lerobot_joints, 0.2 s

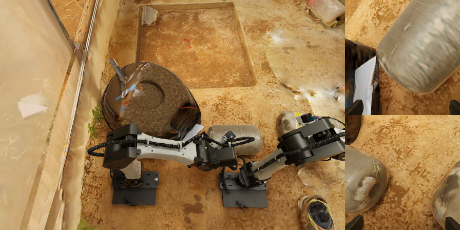R joints -76 99 67 -84 -44 -110, 164 -411 131, 59 48 -65, 46 -86 -21, 94. L joints -87 88 59 -42 -36 -28, 117 -88 128, 60 -24 -76, -68 -66 -33, 94. Camera -195 48 957, 48 3 -88, 2 -100 -2
{"right_j1.pos": -75.9, "right_j2.pos": 99.3, "right_j3.pos": 66.8, "right_j4.pos": -83.9, "right_j5.pos": -43.8, "right_j6.pos": -109.8, "right_grip.pos": 100, "left_j1.pos": -86.5, "left_j2.pos": 87.7, "left_j3.pos": 59.2, "left_j4.pos": -41.9, "left_j5.pos": -36.1, "left_j6.pos": -28.1, "left_grip.pos": 100}

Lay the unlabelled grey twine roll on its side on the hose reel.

{"right_j1.pos": -76.0, "right_j2.pos": 99.5, "right_j3.pos": 66.4, "right_j4.pos": -86.5, "right_j5.pos": -45.6, "right_j6.pos": -109.8, "right_grip.pos": 100, "left_j1.pos": -86.7, "left_j2.pos": 88.2, "left_j3.pos": 59.1, "left_j4.pos": -42.1, "left_j5.pos": -37.4, "left_j6.pos": -28.8, "left_grip.pos": 100}
